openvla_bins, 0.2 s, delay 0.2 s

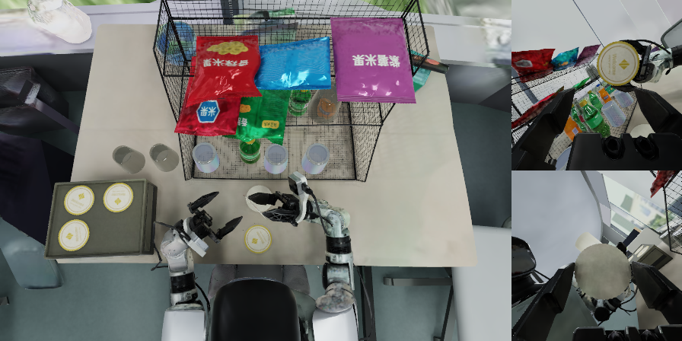R 9 82 653, -88 -12 -45, -39 -32 86, 77. L -66 89 670, 80 -56 -22, 60 70 38, 81. Camera 843, -1 -26 -96

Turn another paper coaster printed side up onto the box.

127 127 120 114 107 126 204 136 128 122 146 135 146 255
